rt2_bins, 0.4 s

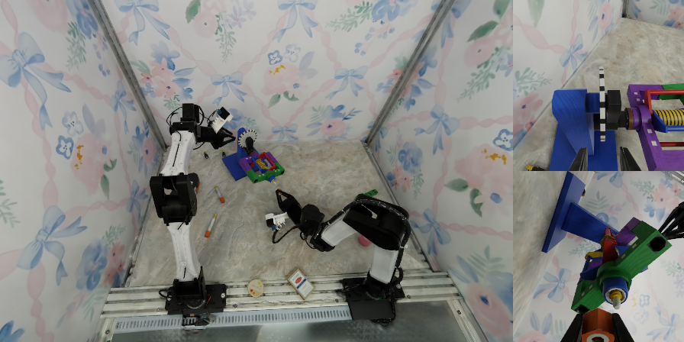R 335 -7 128, 88 47 -6, -16 41 90, 21. L 536 184 261, 42 -77 -49, -88 -48 1, 25. Camera -123 113 859, 62 -3 -78, -5 -100 1

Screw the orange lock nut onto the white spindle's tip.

0 128 128 128 128 129 127 255 128 128 128 128 128 128 190
